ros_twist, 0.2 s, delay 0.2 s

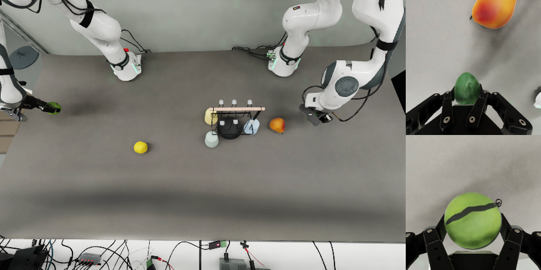R 311 -879 96, -27 16 -95, -50 -87 0, 75. L 382 610 92, -16 27 -95, -87 -50 0, 59. Camera 797 35 936, -34 -4 -94, 0 100 -4

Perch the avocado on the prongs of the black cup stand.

right_twist: {linear: {x: 0.000, y: 0.000, z: 0.000}, angular: {x: 0.00, y: 0.00, z: 0.00}}
right_gripper: {position: 0.035}
left_twist: {linear: {x: -0.043, y: -0.154, z: 0.082}, angular: {x: -0.05, y: -0.08, z: 0.15}}
left_gripper: {position: 0.018}
